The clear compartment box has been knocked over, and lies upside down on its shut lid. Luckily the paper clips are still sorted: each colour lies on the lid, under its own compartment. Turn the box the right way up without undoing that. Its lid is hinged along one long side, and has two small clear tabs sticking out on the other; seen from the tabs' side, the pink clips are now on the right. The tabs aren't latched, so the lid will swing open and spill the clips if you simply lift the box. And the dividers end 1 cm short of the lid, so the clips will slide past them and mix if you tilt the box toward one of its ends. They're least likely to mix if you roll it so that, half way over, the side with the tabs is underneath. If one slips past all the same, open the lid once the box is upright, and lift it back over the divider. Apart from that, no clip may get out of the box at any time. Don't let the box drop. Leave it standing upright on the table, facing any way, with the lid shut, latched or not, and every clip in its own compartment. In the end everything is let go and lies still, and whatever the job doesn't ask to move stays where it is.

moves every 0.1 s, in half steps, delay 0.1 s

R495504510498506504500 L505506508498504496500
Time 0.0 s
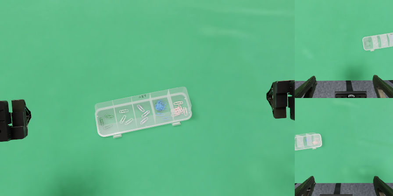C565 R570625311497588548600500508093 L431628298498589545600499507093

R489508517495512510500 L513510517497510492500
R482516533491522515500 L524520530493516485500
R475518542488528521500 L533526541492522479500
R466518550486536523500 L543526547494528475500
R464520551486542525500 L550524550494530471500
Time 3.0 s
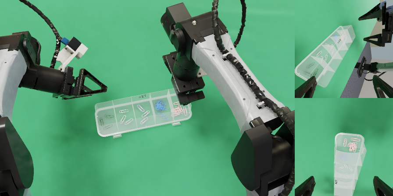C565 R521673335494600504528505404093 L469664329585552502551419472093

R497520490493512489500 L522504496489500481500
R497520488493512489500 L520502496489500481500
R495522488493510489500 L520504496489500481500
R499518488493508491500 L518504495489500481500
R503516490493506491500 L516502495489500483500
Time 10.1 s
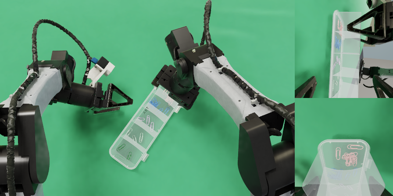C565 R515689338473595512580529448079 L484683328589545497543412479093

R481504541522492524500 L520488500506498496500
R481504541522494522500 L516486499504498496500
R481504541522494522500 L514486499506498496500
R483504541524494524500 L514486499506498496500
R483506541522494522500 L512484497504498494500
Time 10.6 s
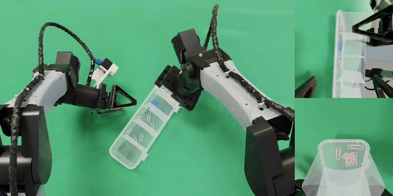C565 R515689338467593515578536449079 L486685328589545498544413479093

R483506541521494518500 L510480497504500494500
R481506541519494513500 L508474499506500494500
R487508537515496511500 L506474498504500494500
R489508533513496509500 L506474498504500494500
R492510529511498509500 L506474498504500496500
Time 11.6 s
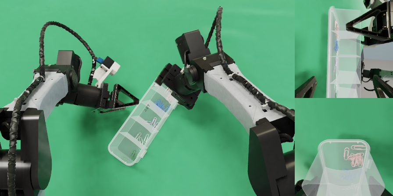C565 R514688340461590519576543452079 L488682327590543499542412477093

R496510524510498507500 L498504498
R496510524510498505500
R495510520508498505500
R495510520508498505500
R497510516506498502500
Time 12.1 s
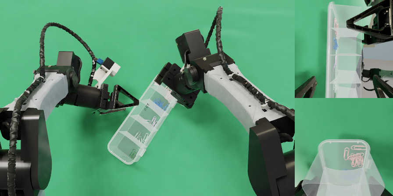C565 R513688341460589521576545453079 L488682327590543498542412477093

R497510514
R499510512
R499510510
R501510510
R501510510
R501510510
R499510510
R499510510
R501510510
R501510510
R501510510
R499510510504498500490 L506504500
R501510510 L510504499500502500500
R501510510 L518510499
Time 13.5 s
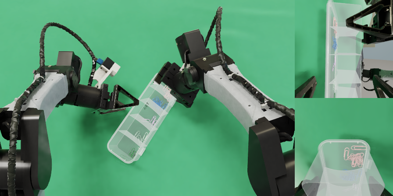C565 R513688342459589521576546454079 L488682327590543499542412477093

R501510508 L528516496
R501510508 L536520497
R501510508 L538522497
R501510508 L538520503
R501510508 L538520507
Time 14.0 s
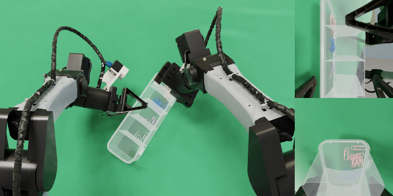C565 R513688342459589521576546454079 L495685326590543496541412477093

R501510508 L536520507
R503510508 L534520507
R501510508 L521516508502496500492
R501510508 L509510509502496502492
R501510508 L501506510502496502484
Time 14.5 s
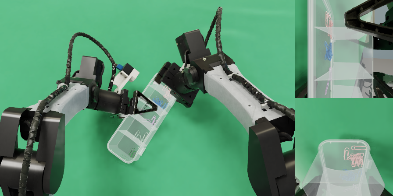C565 R513688342459589522576546454079 L501688326591542497541412477086

R503510508 L500506506500498502484
R503510508 L498506506500498502484
R503510508 L498506504500498502484
R503510508 L500502502500500500484
R503510508 L502502502500500500492
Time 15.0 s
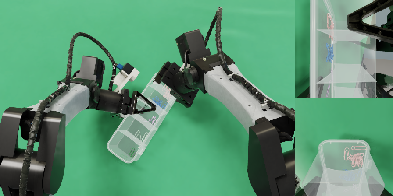C565 R513688342458588522576547454079 L500688326590543498542412477070

R503510508 L500502502500500500492
R503510508502500498515 L500502502500500500492
R503510508502500498515
R504510506502500498511
R504490500
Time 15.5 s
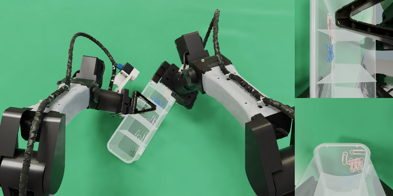C565 R512692343458588521576547454092 L500688327590543498542412477070

R504478500
R504478498
R506466496
R510456495
R519436491
R523422490
R531406488 L500496502
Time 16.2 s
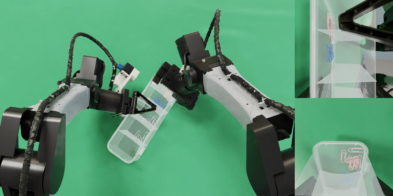C565 R514689341459589520577545454092 L501688326590543497542412477070

R537396485 L500492500
R553404494506500500500 L500484500
R566418501510500497500 L500476500
R570436505510500495500 L500472500
R574444504511500493500 L500466498502500502490
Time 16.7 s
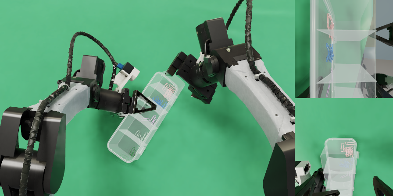C565 R526675341462589525576546454092 L500688327590544497542412477070

R574440504513498491500 L500462498
R572436505515498491500 L500458498506500504490
R574430504517498491500 L500456500507500509490
R574430500517498489500 L500458498511500513490
R571434495517498489500 L500458500513500515490
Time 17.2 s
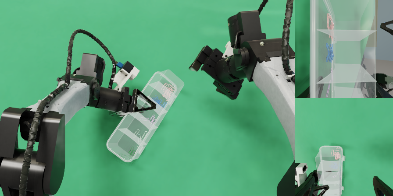C565 R541667342468590530579543456092 L500687327588547497546414478070

R573434491517498489500 L500458498516500523490
R575434490515498487500 L500458500520502532490
R553446492513496491500 L498460500518502527490
R547450491511496491500 L496462502524502532490
R541454489511496491500 L492464499527502536490
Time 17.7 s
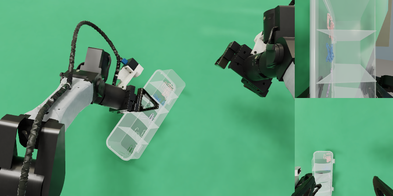C565 R555660340475590536582540458092 L501685327580561500558423472070

R537456489511498493500 L494464502533502543490
R533454492510500495500 L492464501535502547490
R518460495510498497500 L490468505537500547490
R506468498508498499500 L487470507536500549490
R502474500506498500500 L485474509538500549490
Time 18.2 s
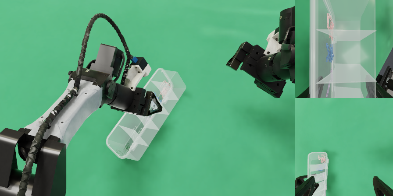C565 R560657339478590538584538460092 L501684326561579508574447460070

R500474502506500500500 L483476509538500551490
R500474502506500502500 L481476511538498551490
R500474504508500503500 L477478512538496551490
R500476504506500502500 L475478512538496551490
R500484502 L473478514538496551490
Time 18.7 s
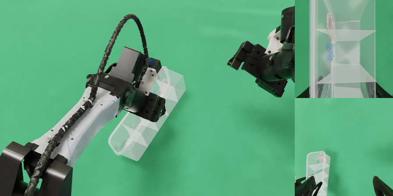C565 R560655339478589539584538460092 L502684326537590522584477451070

R500490502 L473480514540496553490
L473480514540496553490
L471478516540496553490
L469476518542494551490
L468476520544494551490
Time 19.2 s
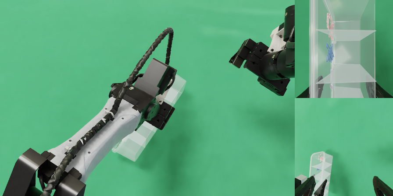C565 R560654339477589540583539461092 L503685326511593536584511447070

L470478520544494551490
L474476522546494552490
L474478526546494552490
L472490526546494552490
L470500524544492553490
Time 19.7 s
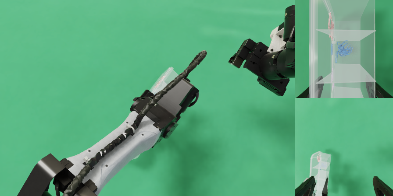C565 R560654339477589540583539461092 L503685326488583554575543450070

L470504522546492554490
L472500522544492551490
L469498516535492543490
L465498511531492542490
L465502507527494542490
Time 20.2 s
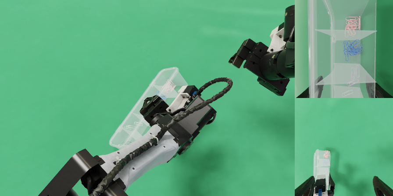C565 R560654339477589540583539461092 L504688328472567569563567461070

L465504505527494544490
L466506503527492546490
L466510501526492548490
L464510499525492546490
L464510497521492542490
